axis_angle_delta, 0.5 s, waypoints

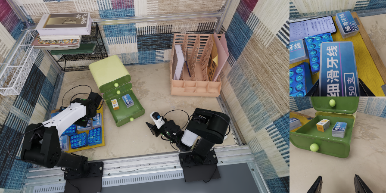R 224 -74 67, 73 60 -33, 64 -77 0, 49. L 256 341 111, 21 65 -74, 97 -23 7, 53. Camera -150 -21 901, 55 -3 -84, -10 -100 -2

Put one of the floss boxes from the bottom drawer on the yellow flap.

right position: 0.0 0.0 0.0; gripper: 5.0
left position: 5.1 4.3 0.0; rotation: 0.01 0.00 1.00 14.3; gripper: 1.2
